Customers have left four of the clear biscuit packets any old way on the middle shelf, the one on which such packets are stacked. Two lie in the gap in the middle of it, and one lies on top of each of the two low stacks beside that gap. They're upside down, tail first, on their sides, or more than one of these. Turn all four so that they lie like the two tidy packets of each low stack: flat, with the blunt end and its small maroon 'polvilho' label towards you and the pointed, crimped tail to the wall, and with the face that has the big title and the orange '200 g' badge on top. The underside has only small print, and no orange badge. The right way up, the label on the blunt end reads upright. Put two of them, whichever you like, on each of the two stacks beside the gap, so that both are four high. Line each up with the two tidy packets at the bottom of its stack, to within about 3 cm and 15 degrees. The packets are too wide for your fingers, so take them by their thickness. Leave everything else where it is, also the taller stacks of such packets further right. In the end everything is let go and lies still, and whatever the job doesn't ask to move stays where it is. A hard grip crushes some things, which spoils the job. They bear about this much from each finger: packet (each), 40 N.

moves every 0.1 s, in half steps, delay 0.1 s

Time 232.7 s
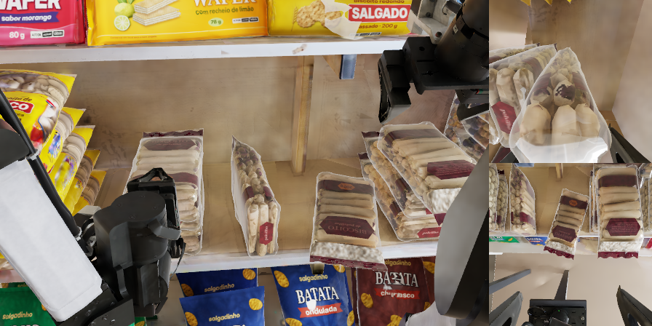C532 R553559369493587549599501511092 L468598387492504600497400504079

hold
hold
L498504500
L498518500
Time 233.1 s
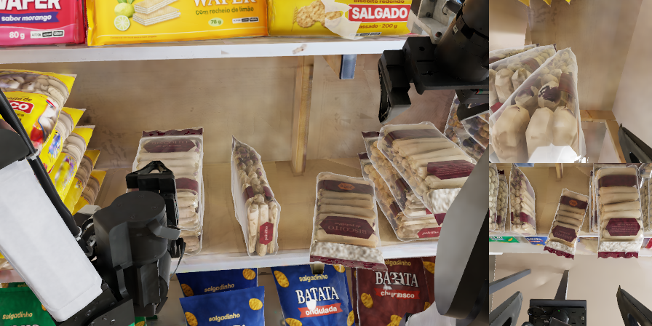C532 R553559369494587549599501511092 L467597387492504600498400504090

L498532500
L499534486491500507500
L498526472487500513500
L498508466487500509500
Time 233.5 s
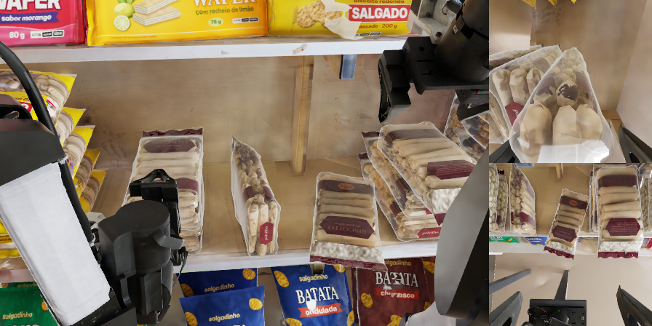C532 R553559369494587549599501511092 L468602386492506600502400506090

L496492466492498503500
L494490468494498500500
L492492467494498500500
L490496469492496499500
